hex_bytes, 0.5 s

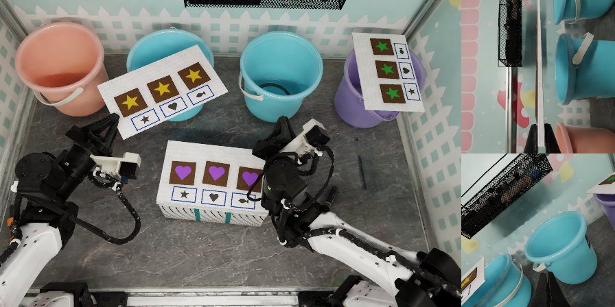R 142 630 365, 14 3 99, 82 56 -13, 0. L -221 629 360, 51 -2 86, 0 100 2, 3. Camera 873, 4 91 42, 100 -5 0

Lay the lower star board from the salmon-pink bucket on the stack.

99EA009127BB844A07FFF98C8577A2808A077EEFFF
